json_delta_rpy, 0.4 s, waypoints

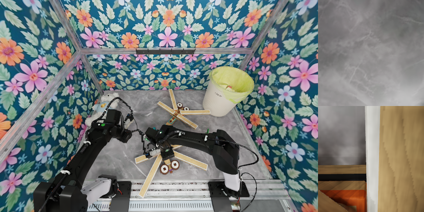R 178 20 60, -2 -7 -100, 94 34 -4, 63. L 265 251 135, 35 -19 -92, -49 -87 0, 51. Camera -46 62 799, 62 0 -78, 0 -100 0

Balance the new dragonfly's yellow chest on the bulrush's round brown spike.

{"right": {"position": {"x": 29.0, "y": -67.5, "z": 73.2}, "rotation": {"roll": 2.1, "pitch": 0.4, "yaw": 3.7}, "grip": 0.24}, "left": {"position": {"x": 0.0, "y": -0.2, "z": 0.0}, "rotation": {"roll": -0.1, "pitch": 0.0, "yaw": 0.0}, "grip": 0.57}}
